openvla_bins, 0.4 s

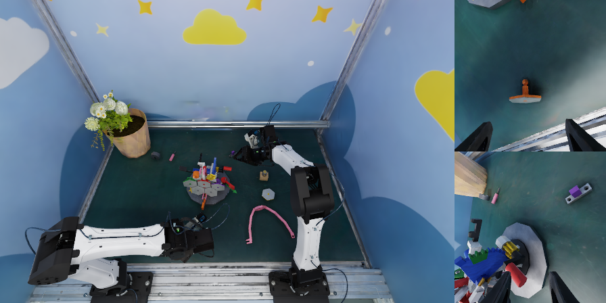R 54 32 963, -69 18 70, 72 26 64, 37. L -170 308 769, -18 23 96, 71 70 -4, 78. Camera 889, 0 -63 -77

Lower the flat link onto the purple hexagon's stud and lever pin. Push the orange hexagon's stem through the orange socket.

134 118 159 205 146 74 102 124 133 138 127 126 128 211
